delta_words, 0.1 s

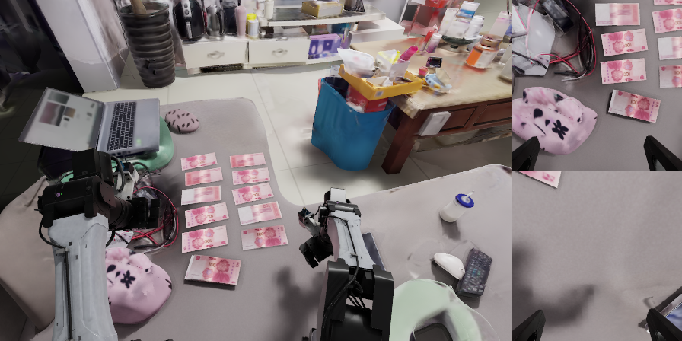R 180 748 377, -2 99 12, 87 -4 49, 89. L -292 532 360, -3 89 45, 100 -1 9, 95. Camera 831, -2 72 70, 100 2 0

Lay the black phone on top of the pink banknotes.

R right 40 down 9 away 3 cw 5 tipleft 1 open 1 L right 0
